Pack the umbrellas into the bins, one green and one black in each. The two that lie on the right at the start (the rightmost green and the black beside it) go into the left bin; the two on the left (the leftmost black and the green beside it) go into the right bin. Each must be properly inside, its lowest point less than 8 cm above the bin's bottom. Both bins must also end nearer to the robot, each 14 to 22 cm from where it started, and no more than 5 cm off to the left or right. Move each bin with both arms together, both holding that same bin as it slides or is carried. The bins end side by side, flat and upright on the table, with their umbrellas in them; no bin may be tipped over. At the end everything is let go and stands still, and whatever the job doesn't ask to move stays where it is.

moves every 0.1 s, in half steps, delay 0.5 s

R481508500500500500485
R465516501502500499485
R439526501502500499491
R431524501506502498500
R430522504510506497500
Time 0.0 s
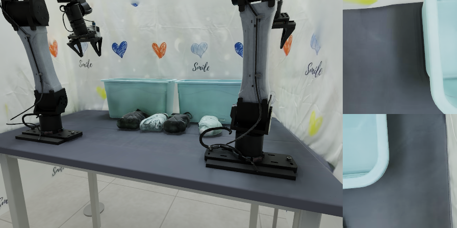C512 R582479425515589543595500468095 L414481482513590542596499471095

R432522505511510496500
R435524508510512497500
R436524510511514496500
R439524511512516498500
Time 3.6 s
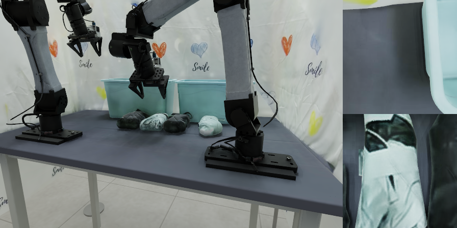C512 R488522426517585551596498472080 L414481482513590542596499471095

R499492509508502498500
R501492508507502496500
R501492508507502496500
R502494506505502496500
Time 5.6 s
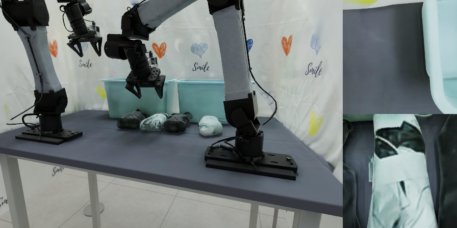C512 R485522427518582554596499471080 L414481482513590542596499471095

R502554531
R503556528
R504558526
R505558523
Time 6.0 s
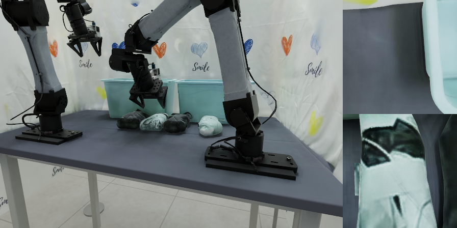C512 R488532432520582553595496469080 L414481482513590542596499471095

R505556523
R504548520
R503542516
R501532508
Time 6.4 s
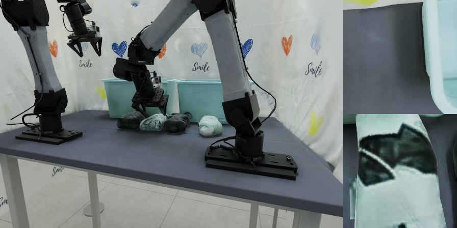C512 R488540436520582554595498469080 L414481482513590542596499471095

R499526504
R501524502
R502524499
R502522499495498504460
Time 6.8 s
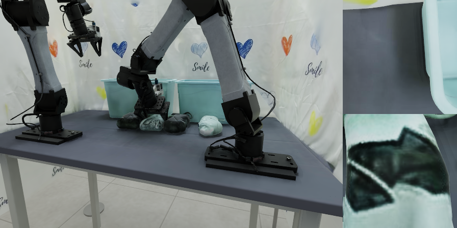C512 R490546439520581554595497469080 L414481482513590542596499471095

R502522499494498502460
R501518497494500502460
R501518497494500502460
R501516497496500501460
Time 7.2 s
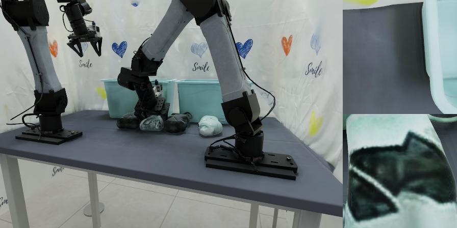C512 R489547440520581555595498469080 L414481482513590542596499471095

R501516496496500501460
R499502490
R496486482
R494470475
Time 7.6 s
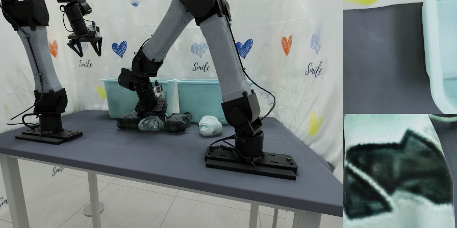C512 R489547441519581555595498470058 L414481482513590542596499471095

R494454468
R492446467
R492440467
R493442479
R495446491504502507490
R494448500507502508490
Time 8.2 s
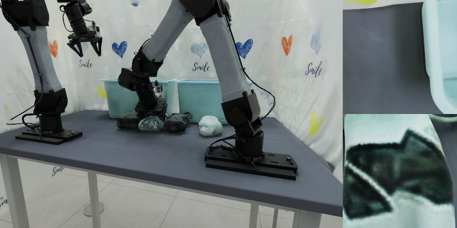C512 R489547440519581555595498470058 L414481482513590542596499471095

R492448502507502508490
R492448502509502508490
R493450504509502508490
R491454505509502508490
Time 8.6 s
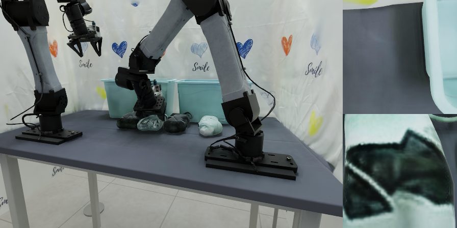C512 R489546436521584551595494471058 L414481482513590542596499471095

R492466507508502506490
R495484504
hold
R505502503
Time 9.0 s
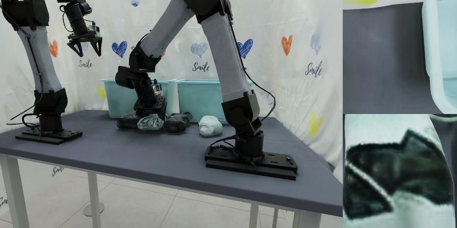C512 R489545435521584550595494471058 L414481482513590542596499471095

R504502505
R504502505
R503502503
R503502503
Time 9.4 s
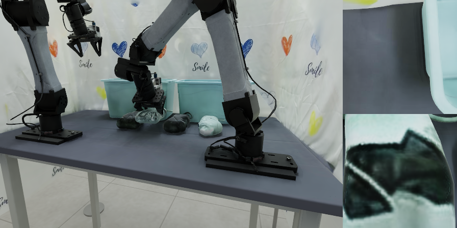C512 R488540435517583552595499470058 L414481482513590542596499471095

hold
hold
hold
R500504500
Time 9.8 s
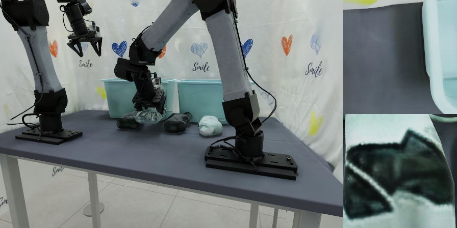C512 R488539435518583553595499470058 L414481482513590542596499471095

R500504500
R500504500
hold
R500504500
R502504499
R502504499
R498490486
R494474475
R492450461
R489424451
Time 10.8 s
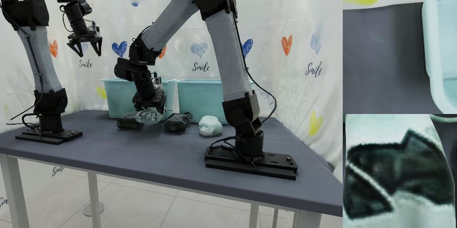C512 R488539436518583554595499469058 L414481482513590542596499471095

R490412455
R502400460503498501490
R514398464499494498490
R520402464499490496490
R526398471499482496490
R531398473498476494490
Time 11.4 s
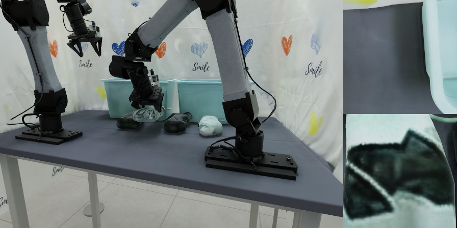C512 R486535430518583553596497471058 L414481482513590542596499471095

R534394476496470493490
R526422481496476493490
R530426488494474494490
R537430492492472494490
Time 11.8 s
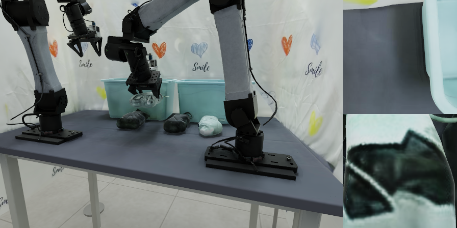C512 R485522426515583554597499474058 L414481482513590542596499471095

R542422495492470494490
R545422504493464498490 L516506491
R545436509491458499490 L532512481
R548458518491450497490 L550522467
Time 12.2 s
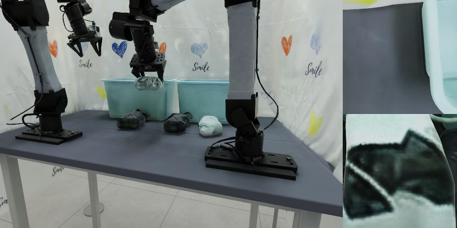C512 R488508424510582557599498485058 L414481482513590542596499471095

R543472524490442495490 L558524458
R539484531491438497490 L560524458504494499500
R535494537491436499490 L559524460506490498500
R530496543492434502490 L558526465506488500500
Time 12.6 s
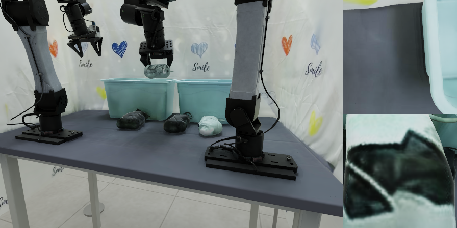C512 R496498426507582557600494496058 L415481482513590541596499470095

R525494545495432504490 L557526467506486500500
R522490548498430507490 L555524468506486498500
R520488548499428509490 L553526468506484498500
R516486551499428511490 L553524468506484498500
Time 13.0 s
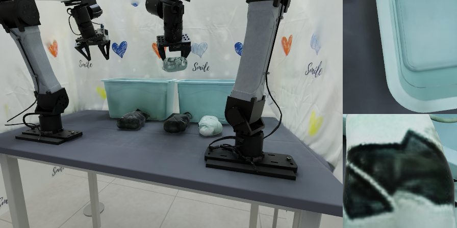C512 R510494433501585553598489517058 L428486473516590540594499465095

R514482556501428510490 L555524468506486498500
R512480557501428510490 L555526470506484500500
R515480552501428510490 L555530470504484501500
R516480550500428513490 L556534472504484501500
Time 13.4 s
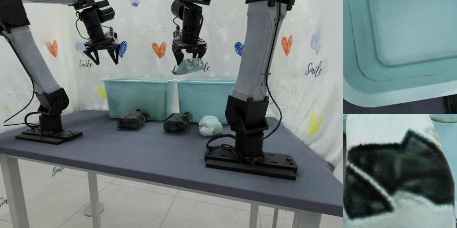C512 R520495440494588547592487536058 L438490466516590540593499464095

R519482546500430513490 L556534472504484501500
R518486544498430513490 L556532472504486501500
R519488540498430513490 L558532471507486502500
R515494535498428513490 L558534471507488502500
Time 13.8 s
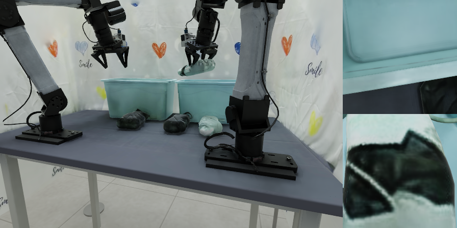C512 R531496450486590541581487557058 L449494459517589541593499464095

R513500527496428514490 L557532469507488502500
R504508518500430513490 L558530471506488500500
R497514511506432513490 L560528470506488500500
R496530506501448516490 L562524472506488500500
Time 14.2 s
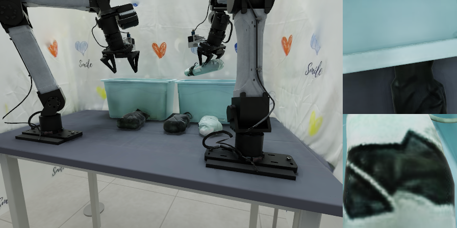C512 R541495461479592534564487576058 L460499452517589542594499465095

R498538513498464520490 L566520470508490498500
R493552517495478523490 L566520470508490498500
R488564514493486523490 L564520469508492498500
R477570507495490525490 L564520469508492499500
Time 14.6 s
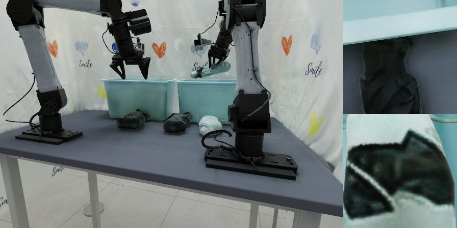C512 R550498470474593525540486591058 L470505445515590542594501466095

R470576505500492525490 L564522469508492499500
R470580505502494525490 L564524469508494499500
R470568510507496523490 L562524470508494499500
R471554514513496521490 L561524468509494501500
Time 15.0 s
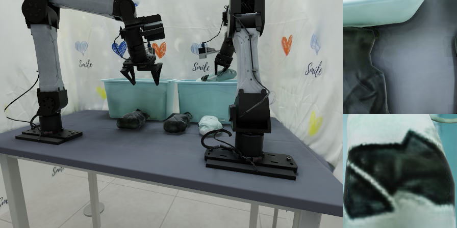C512 R555506472472594518526489596058 L482510438515589543594501467095

R471550515515496520490 L561524468509494501500
R471522514515496520490 L538516481508494504500
R471514514515496520490 L520514489508494504500
R470512512513496521490 L510510497508494506500
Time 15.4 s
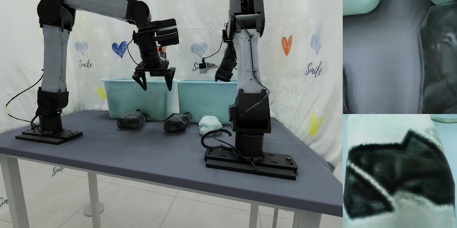C512 R555523471470595510524497597058 L494515431516589543595499467095

R471518507511496522490 L511508496508496506500
R470508503509496522490 L507510496507498508500
R470506503507496523490 L499512498507498510500
R470504503507496523490 L494508502507498510500
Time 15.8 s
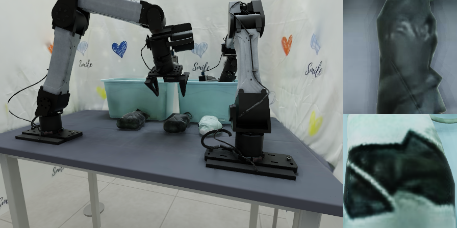C512 R555535471471595511524496597058 L504519425517588544595498468095

R471508501505496522490 L494508502507498510500
R472512498504498520490 L494508502507498510500
R472512498502496518490 L492508502507498510500
R474516498501496516490 L489508506507500510500
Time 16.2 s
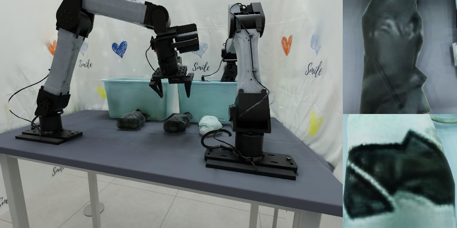C512 R555540472470595514524493597058 L508519423518588544595496469095

R476520497500496515490 L487506506509500510500
R478524497500498513490 L485506507509500510500
R477524495500498513490 L485506507507500510500
R479522492497498511490 L485506507507500510500
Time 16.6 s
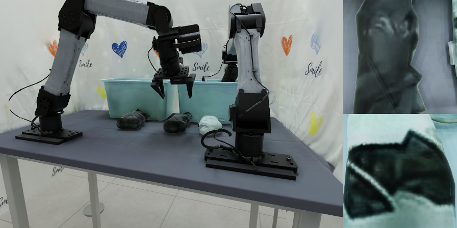C512 R555541473468593516524492597058 L509520422518588544595496470095

R480518492497496511490 L487506506507500508500
R480518490497496509490 L491504505504500507500
R480518490495498510490 L494502502
R480518490495498510490
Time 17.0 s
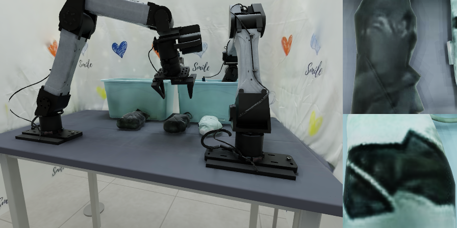C512 R554542473466592518524491597058 L510520422518588545595496469095

R484516488494498508490
R484516488494498508490
R484516488494498508490
R486514488494498506490
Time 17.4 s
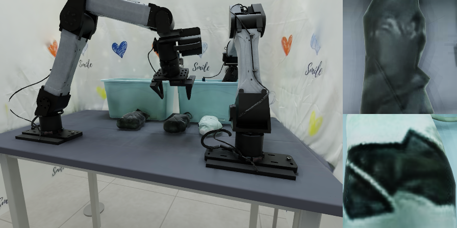C512 R554542474465592518524490596058 L508521423515587547595501469095

R486514488494498506490
R488514487494498506490
R488512487494498506490
R488512487493498504490
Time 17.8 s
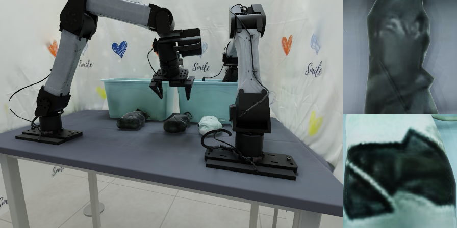C512 R554543474464591519524490596058 L508521423514587547595502469095

R488512487493498504490
R489510487493498504519 L504516507
R490510488493498504519 L507534515
R491508490493498504517 L509560527
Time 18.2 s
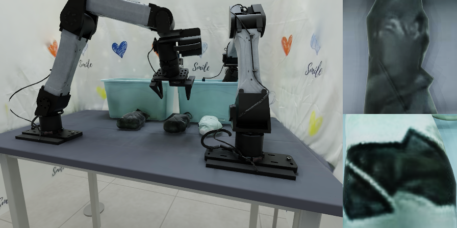C512 R554543474464591519524489596058 L508521423514587547595502469095

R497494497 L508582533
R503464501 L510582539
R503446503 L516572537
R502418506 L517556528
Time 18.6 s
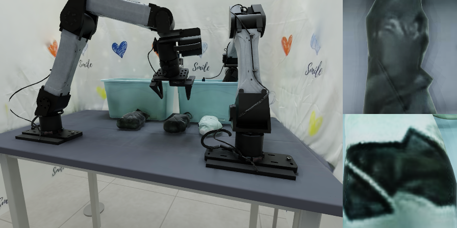C512 R553545473463591517524492597075 L508521423515587547595500469095

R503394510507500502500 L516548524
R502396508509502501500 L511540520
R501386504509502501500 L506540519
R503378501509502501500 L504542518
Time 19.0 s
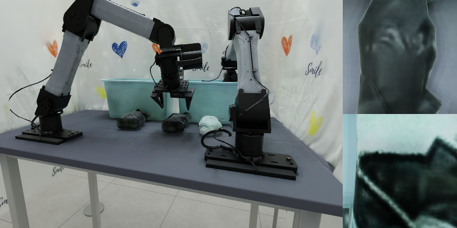C512 R552546472462591514523495597076 L508532427512587548595503470095

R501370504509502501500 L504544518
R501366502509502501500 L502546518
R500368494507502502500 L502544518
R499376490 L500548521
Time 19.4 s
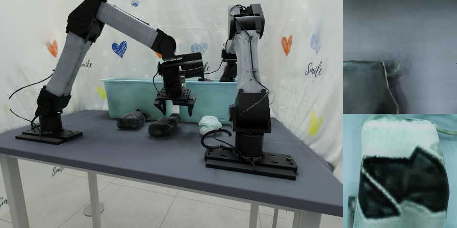C512 R552536472462592512523496597076 L511538430514586548595501470095

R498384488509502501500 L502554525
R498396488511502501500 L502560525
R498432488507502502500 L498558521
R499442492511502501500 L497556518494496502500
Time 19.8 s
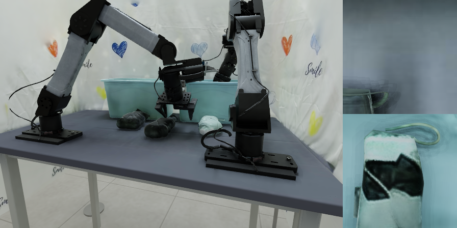C512 R552522474462591515523493597076 L511541431515586548595501469095

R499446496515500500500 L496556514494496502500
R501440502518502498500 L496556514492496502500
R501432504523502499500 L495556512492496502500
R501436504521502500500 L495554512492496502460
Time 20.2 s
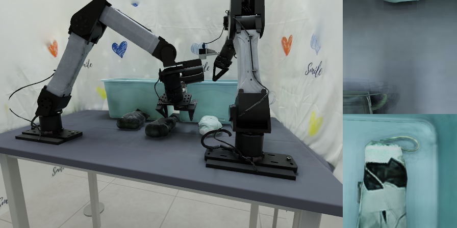C512 R552506474463591520523488597076 L512542433516586549595501468095

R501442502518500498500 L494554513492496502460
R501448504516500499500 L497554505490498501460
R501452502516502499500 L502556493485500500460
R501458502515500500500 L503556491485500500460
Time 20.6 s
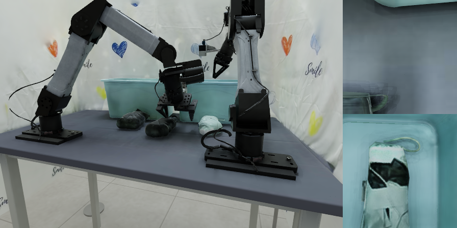C512 R552503473463591520523488597076 L512542433516585550595501468095

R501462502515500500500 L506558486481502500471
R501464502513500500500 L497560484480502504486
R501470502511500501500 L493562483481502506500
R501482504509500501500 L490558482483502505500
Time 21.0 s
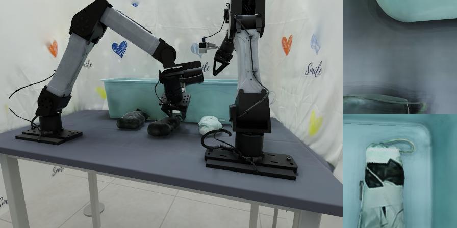C512 R552501473464590522523486596076 L511541437514583555595504470029

R499494503 L491556484483502505500
R499502504 L488540476483502505500
R499508504 L486526471483502507500
R501510502 L486524471483502507500
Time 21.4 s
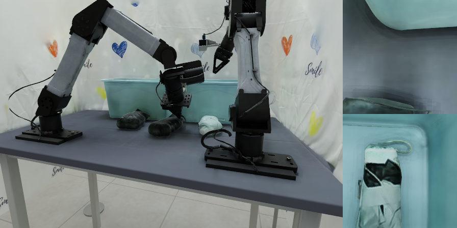C512 R552497473464590525523482596076 L513542437516582555595501470000

R501508502 L486514469483500505500
R500506500 L485508467483502505500
R503504501 L485502465483502505500
R502504499 L485498465485504507500
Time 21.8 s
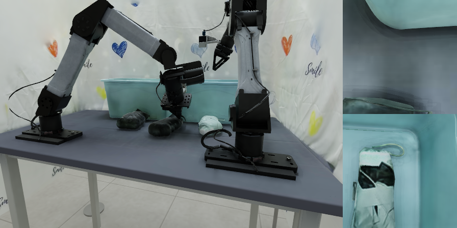C512 R552495473464589528522479595076 L513542437516582555595501470000

R502504499 L485498465485504507500
L485494467487504504500
L484490469487502504500
L484486469489502504500
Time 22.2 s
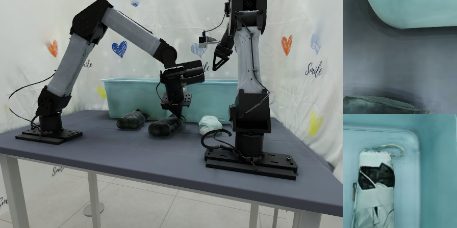C512 R551495473463589528522479595076 L512541437515583554596501472000

L487484473488502502500
L488486476490502501500
L491486484489502499500
L491486486491502499500
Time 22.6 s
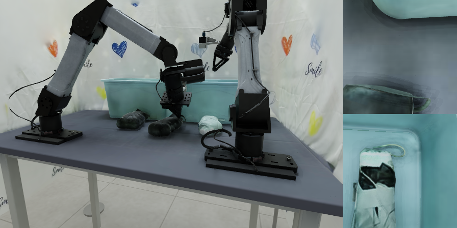C512 R551496473463589528522480595076 L512541435514584552596502471000

L493486485491502499500
L494486487493502498500
L494486489493500498500
L496490495
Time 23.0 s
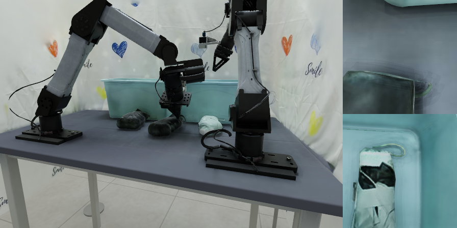C512 R552496473463589528522480595076 L511541433513585551596503471000

L498494501
hold
hold
L499502504
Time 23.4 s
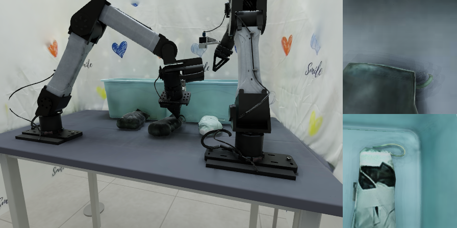C512 R552496473463589528522480595076 L511540432513587548595502470000

L499502504
L499502504
hold
hold
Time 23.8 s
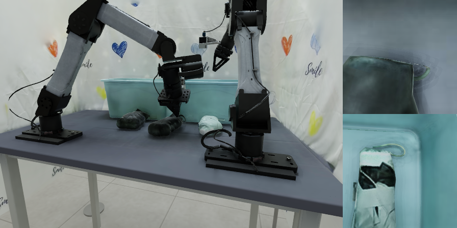C512 R552496473463589528522480595076 L510539431514587547595501470000

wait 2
L498482492502500499540
L495466483502500499540
L479444467500506500540
L468424452498514501540
L457420444494520500540
L446434444491522505530
L439458446490522509513
L441474447490524514506
L452484455490522514500
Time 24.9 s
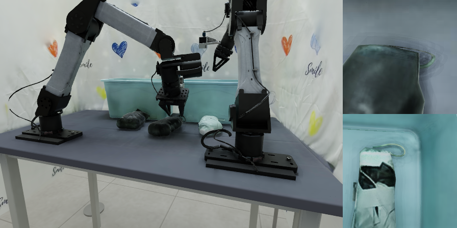C512 R552496473463589528522480595076 L508536428514588546595502469055

L461486462491518511500
L476494476495512510500
L482500485497510509500
L491504490496508508500
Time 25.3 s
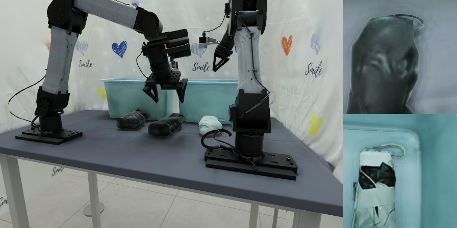C512 R552496473463589528522480595076 L502523420521588543592498460093

L493506492496506506500
L493504492497506505500
L494504494497504505500
L496502495
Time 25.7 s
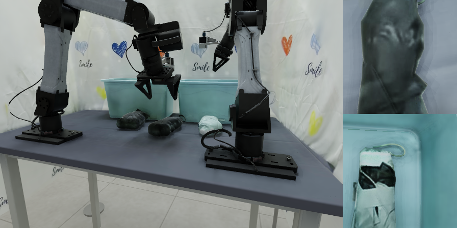C512 R552496473463589528522480595076 L497520415521590539589499454094

L498500494
L499500496
hold
hold
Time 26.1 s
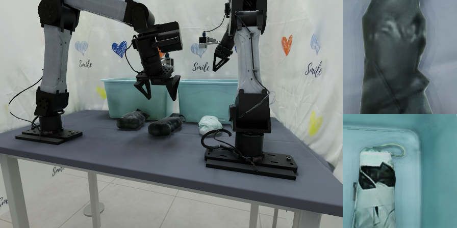C512 R552496473463589528522480595076 L496521415520590538588500453094

hold
hold
hold
hold
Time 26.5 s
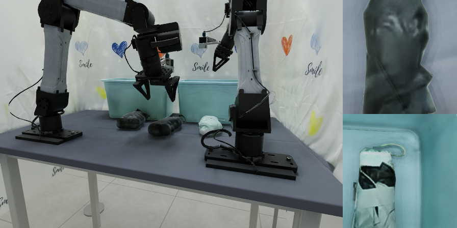C512 R552496473463589528522480595076 L496521414519591537588501452094

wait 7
L506516506
L509534514
L512560524
L512582530
L515584533
L519580532
L520574523
L516572522
L514570523
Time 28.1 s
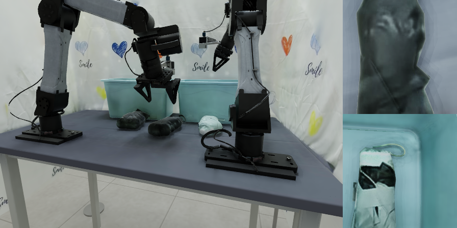C512 R552496473463589528522480595076 L496524415520591537587500451094

L512572524
L512570524
L509570522
L507562521
